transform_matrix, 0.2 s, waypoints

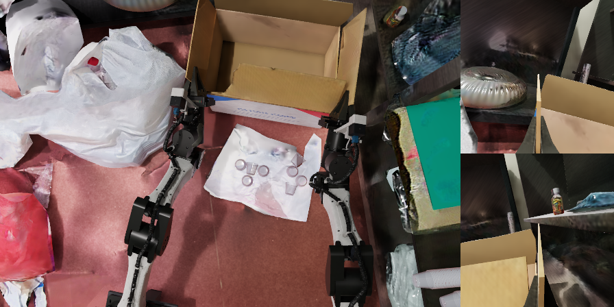R 692 -175 315, 97 -2 25, 4 -98 -20, 3. L 692 225 306, 95 12 29, 5 -97 23, 3. Camera 444 4 1302, 5 9 -99, 18 -98 -8
right matrix: -0.252 0.035 0.967 0.692 -0.205 -0.979 -0.018 -0.175 0.946 -0.203 0.254 0.315; gripper: 0.003
left matrix: -0.310 0.049 0.949 0.692 0.206 -0.972 0.118 0.225 0.928 0.232 0.291 0.306; gripper: 0.003

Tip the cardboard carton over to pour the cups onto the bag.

right matrix: -0.373 0.081 0.924 0.680 -0.231 -0.973 -0.008 -0.175 0.899 -0.216 0.382 0.328; gripper: 0.000
left matrix: -0.438 0.042 0.898 0.678 0.209 -0.967 0.147 0.231 0.874 0.253 0.415 0.322; gripper: 0.000
